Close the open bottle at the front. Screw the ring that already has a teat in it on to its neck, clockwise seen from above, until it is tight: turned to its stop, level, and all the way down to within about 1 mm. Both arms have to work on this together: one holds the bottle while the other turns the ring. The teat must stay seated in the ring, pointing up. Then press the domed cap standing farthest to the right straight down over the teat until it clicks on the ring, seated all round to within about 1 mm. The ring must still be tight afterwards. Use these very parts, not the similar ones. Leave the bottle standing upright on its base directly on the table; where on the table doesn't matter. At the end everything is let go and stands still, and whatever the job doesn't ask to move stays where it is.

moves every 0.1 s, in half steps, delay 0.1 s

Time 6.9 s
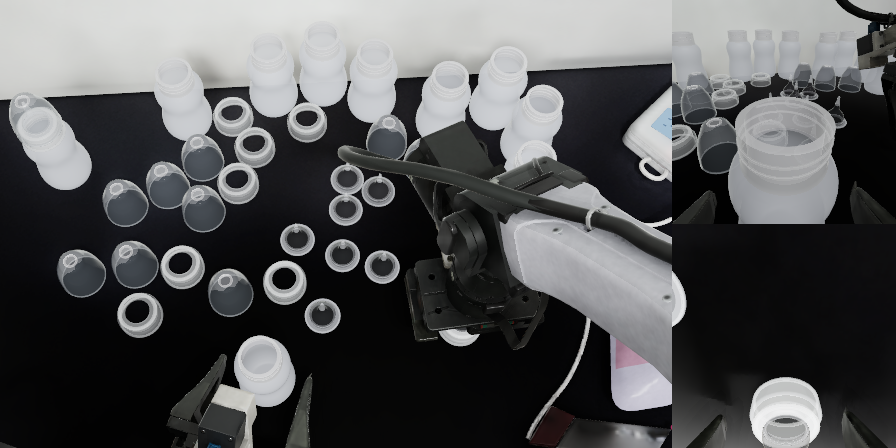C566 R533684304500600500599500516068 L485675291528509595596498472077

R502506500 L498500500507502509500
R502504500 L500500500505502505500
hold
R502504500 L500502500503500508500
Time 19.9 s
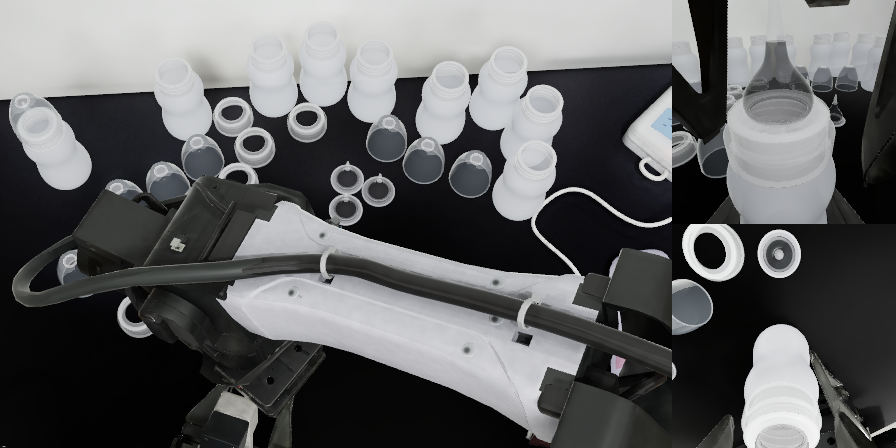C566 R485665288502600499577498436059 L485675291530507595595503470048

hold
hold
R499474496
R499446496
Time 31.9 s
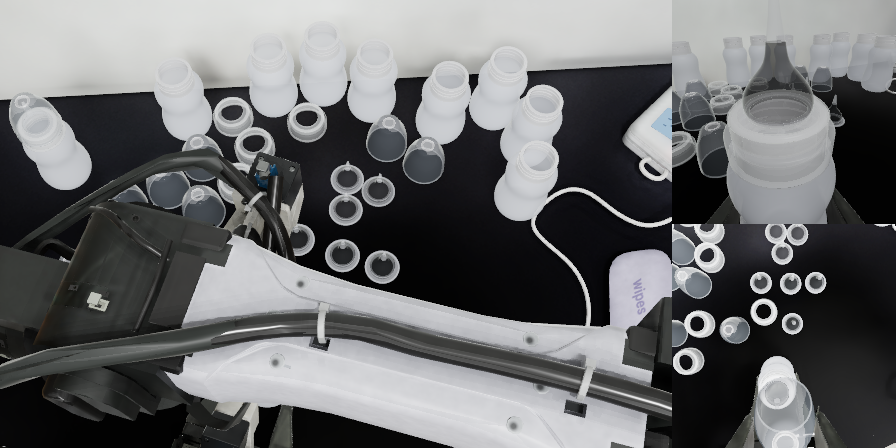C566 R488642292517591538595496468034 L485675291530507595595503470048

R485496492501494506490
R487500496501496506490
R494516501
R500526500
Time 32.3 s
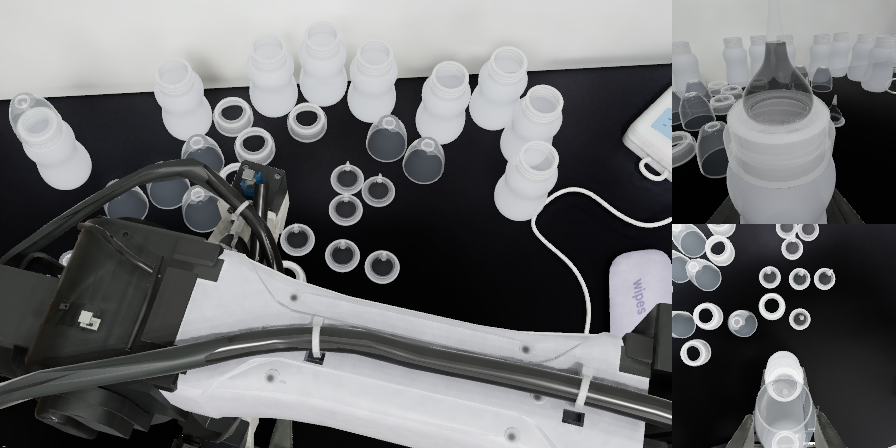C566 R485642291513591539596499471034 L485675291530507595595503470048

R508530497
R510524497
R508518499
R508514499
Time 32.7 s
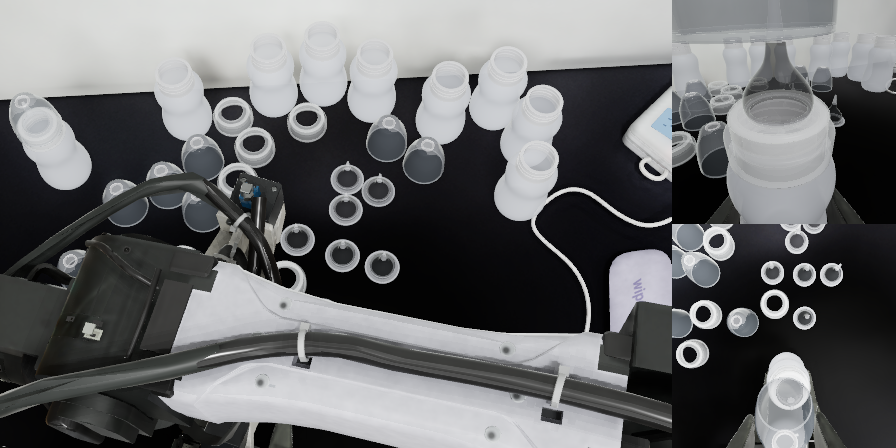C566 R485647291514591538596498471033 L485675291530507595595503470048

R508512499
R508508499500500500491
R508508499500500500492
R508510499500500502493
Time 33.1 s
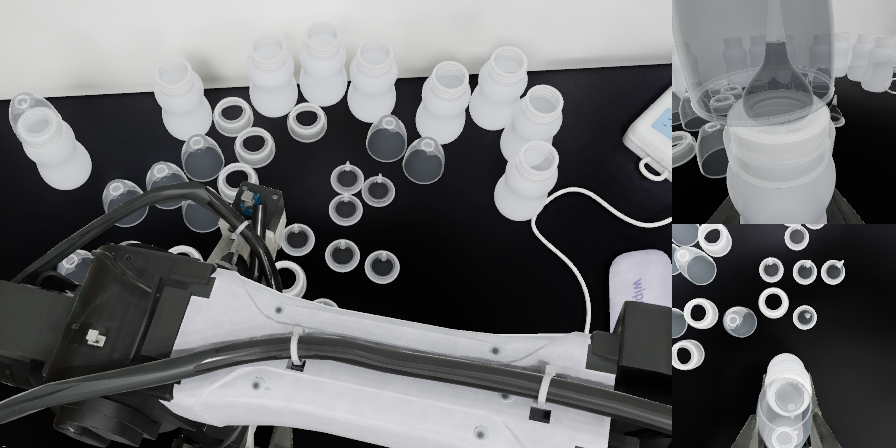C566 R485650291514591538596497471028 L485675291530507595595503470048

R508510499500500502504
R508504499
R509500495
R509500495
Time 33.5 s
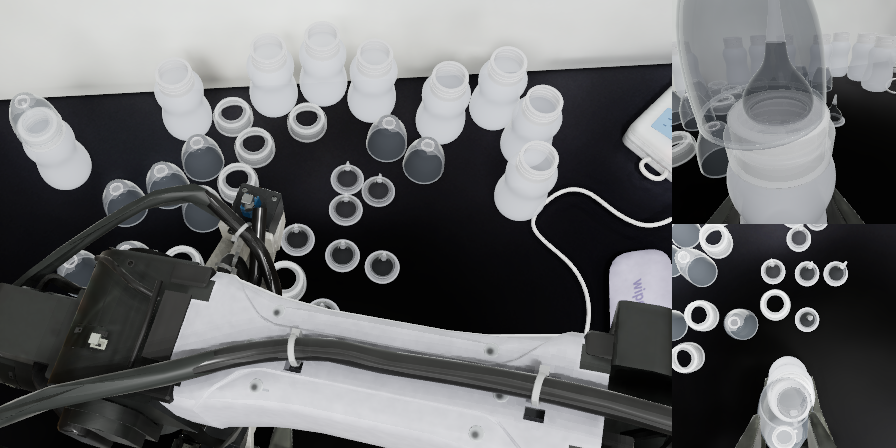C566 R485651292514591540596498471026 L485675291530507595595503470048

R509502495
R509500493
R507500493
R503500496
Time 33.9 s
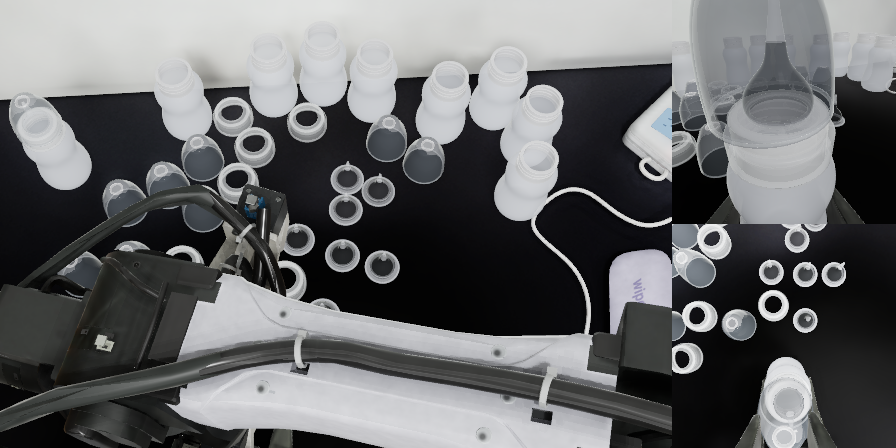C566 R486651291514591540596498471026 L485675291530507595595503470048

R499500496
R498496496
R498496498
R498496498
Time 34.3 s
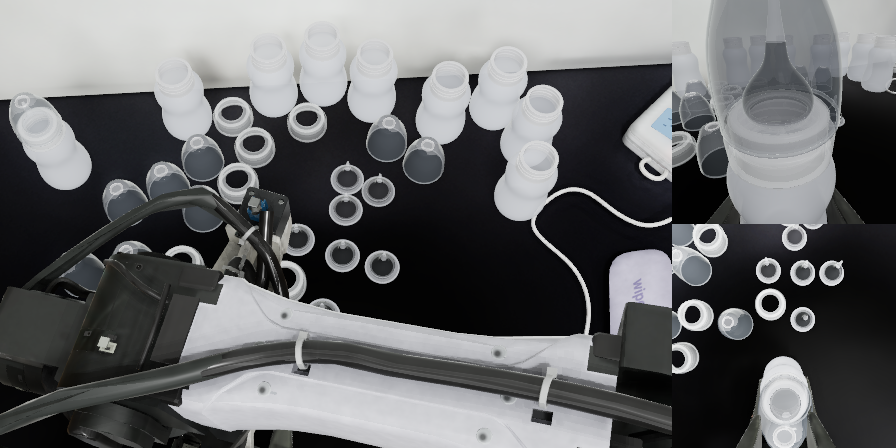C566 R486651291515591539596497471025 L485675291530507595595503470048

R498496498
R498496498
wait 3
R502500502
R504504501
R506508503
R508514503
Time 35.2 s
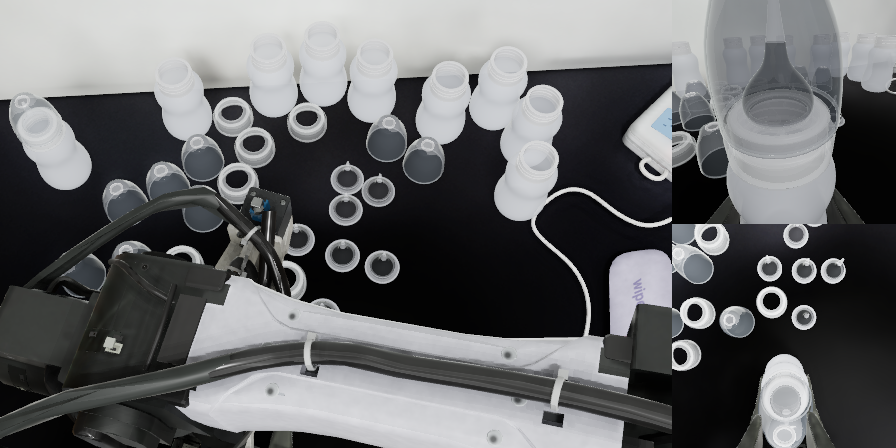C566 R486651291513591539596499471024 L485675291530507595595503470048

R508518501
R508522499499500494500
R508528499499502492500
R510534499497502490500
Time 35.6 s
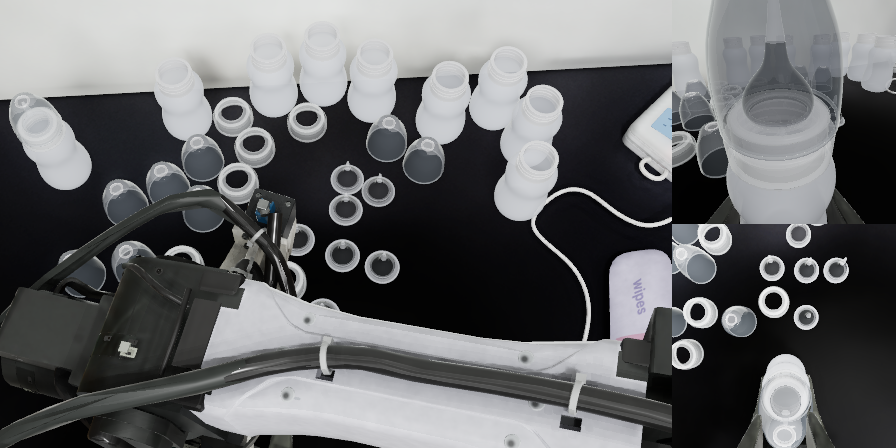C566 R486651291511591539596501472024 L485675291530507595595503470048

R510534499497502490500
R510540499496502488500
R512544498496502486500
R512546498496502486500
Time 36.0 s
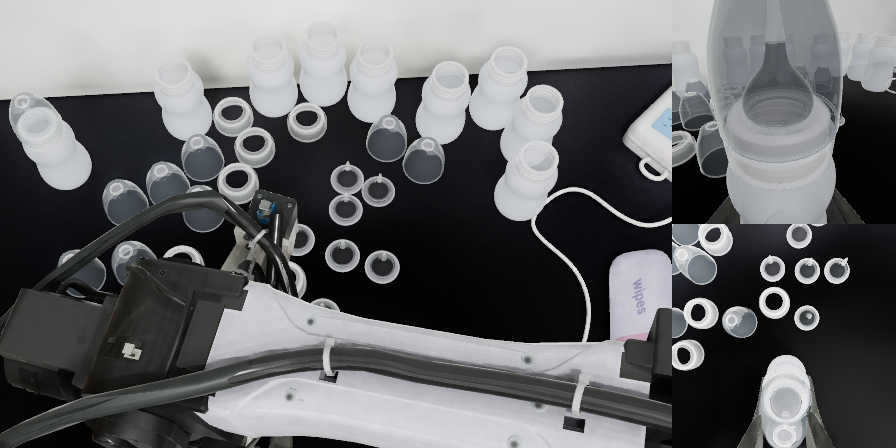C566 R487652291511591540596501472024 L485675291530507595595503470048

R512550498494502485500
R511552494494502485500
R511552494492500485500
R513558492492500483500
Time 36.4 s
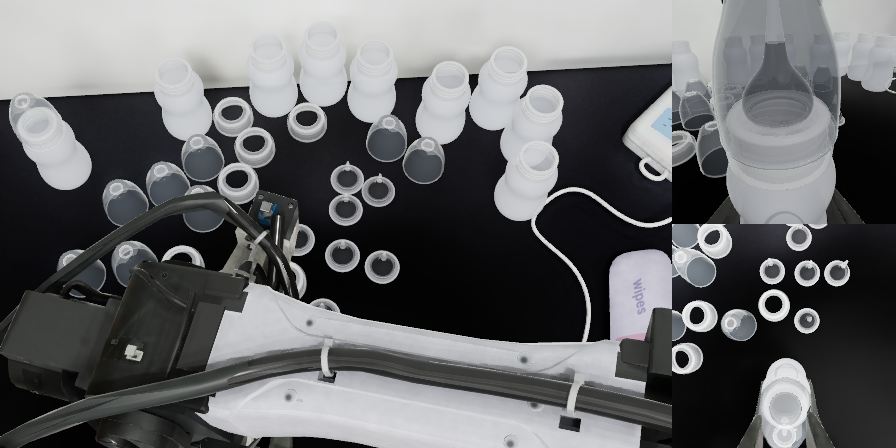C566 R487653291511591541596501472024 L485675291530507595595503470048

R513564492491500481500
R500500500500500500500
hold
hold
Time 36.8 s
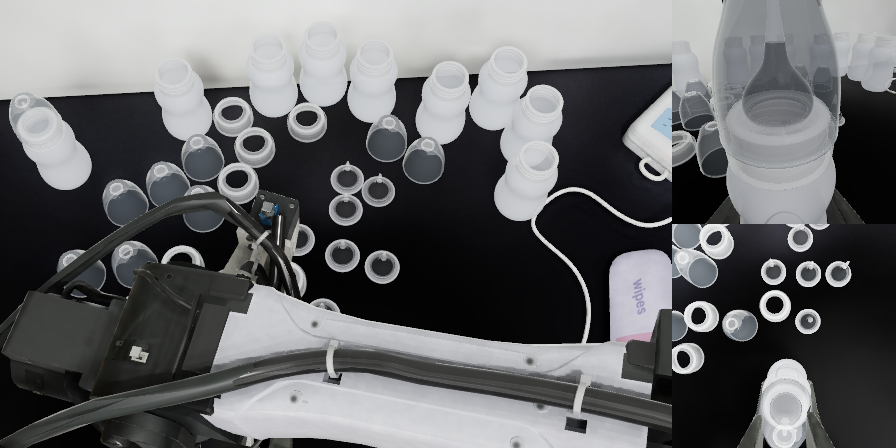C566 R487652292510591541596502472024 L485675291530507595595503470048

R500506502
R500506502
R500506500497502494500
R502506500494502489500
R498506500495502491514
R498506502497502494507
R499504506
